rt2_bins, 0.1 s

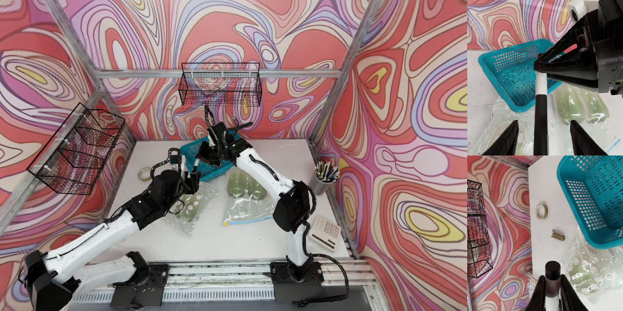R 381 83 275, 31 70 -64, 0 -67 -74, 13. L 299 102 271, 85 -31 -43, -21 -94 25, 51. Camera -124 -55 897, 64 -1 -77, -2 -100 0

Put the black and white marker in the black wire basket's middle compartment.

0 128 128 128 128 128 128 255 128 128 128 128 128 128 112
